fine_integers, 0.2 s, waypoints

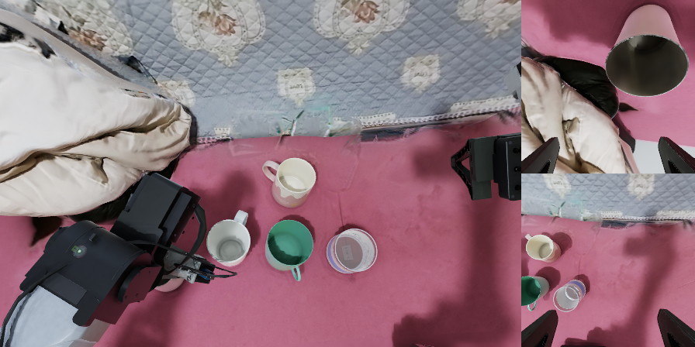R 277 -296 362, 50 -1 -86, 6 -100 5, 91. L 234 202 216, 36 33 -87, -89 40 -22, 92. Camera 109 12 744, 40 -3 -92, -6 -100 0
27728,-29583,36194,30002,1147,8081,9108,23373,20230,21622,-14894,21697,972,9161

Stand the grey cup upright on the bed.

done
